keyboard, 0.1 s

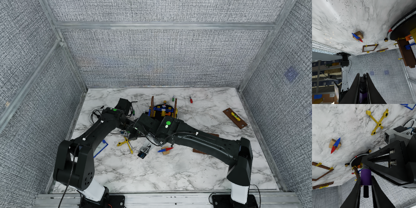R -13 680 382, -14 83 54, -82 -41 41, 22. L -34 721 391, 78 62 -6, 15 -10 98, 15. Camera 885, 0 78 63, 100 0 0

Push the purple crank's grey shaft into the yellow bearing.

R> x12 L> w1 z19
